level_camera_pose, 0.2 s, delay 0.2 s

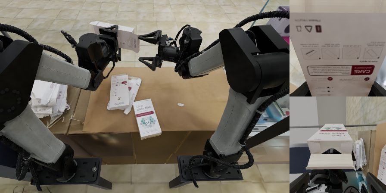R -6 356 481, -97 1 25, 0 100 -5, 93. L -107 343 536, 29 0 96, 0 -100 0, 81. Camera 555, 1 82 58, 100 -2 0
R499589370403501525500600495093 L473586384529500596500400500081

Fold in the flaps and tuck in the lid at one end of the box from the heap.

R499588370403500525499600497094 L473587384528502596501400502079
